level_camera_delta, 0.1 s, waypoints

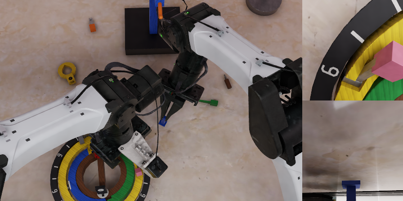R 36 768 287, -32 82 -48, 89 8 -45, 7. L -56 770 205, 6 99 -12, -69 -5 -72, 61. Camera 845, 0 92 39, 100 0 0

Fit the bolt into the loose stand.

R498522501500506490493 L500500500501500500490
